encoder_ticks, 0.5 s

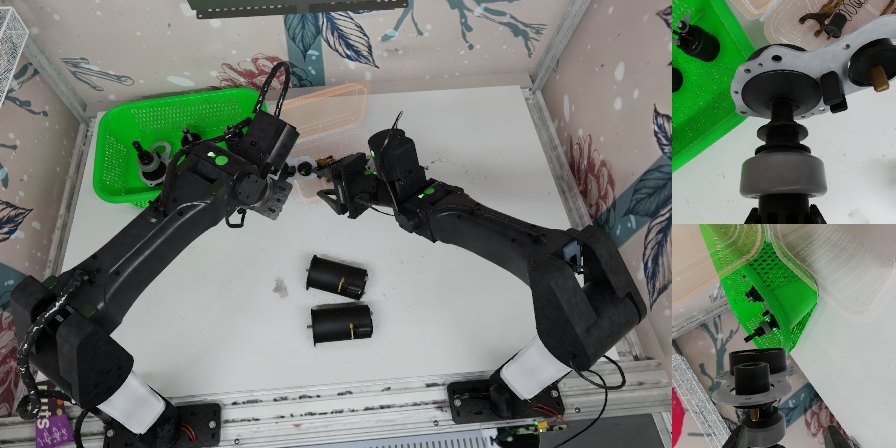R joints 30 97 62 5 -23 100, 387 -5 173, 48 74 -46, -57 -13 -81, 42. L joints -37 100 93 -59 -20 -2, 364 102 194, 48 5 -87, -44 -85 -29, 26. Camera -43 -7 847, 45 -3 -89, -8 -100 -1
2392,3146,2750,2103,1787,3186,42,1627,3187,3104,1375,1823,2024,26

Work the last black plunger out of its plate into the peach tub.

2392,3155,2751,2177,1760,3199,42,1627,3187,3104,1375,1822,2024,0
